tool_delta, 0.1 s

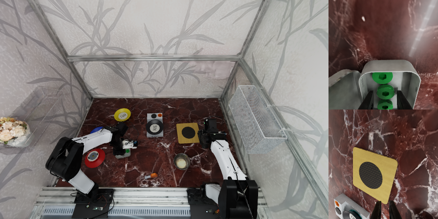R 226 784 402, 1 88 48, 21 47 -86, 13. L -285 886 358, -1 100 -1, 21 -1 -98, 29. Camera 905, -1 78 63, 100 1 0

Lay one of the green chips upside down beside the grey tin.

R500500500500500500501 L500500507501500498499
